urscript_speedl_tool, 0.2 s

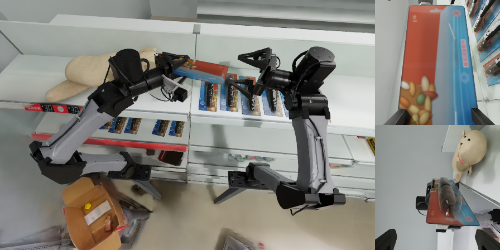R 155 341 389, -95 -1 31, 0 100 2, 91. L -5 363 431, 84 6 54, -3 100 -6, 61. Camera 842, 1 86 51, 100 -1 0

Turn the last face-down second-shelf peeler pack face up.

speedl(in_tool([0.001, 0.003, 0.000, 0.00, 0.02, 0.00]), a=5) # right
rq_move(0) # right
speedl(in_tool([0.003, 0.004, 0.000, -0.01, 0.01, -0.02]), a=5) # left
rq_move(200) # left
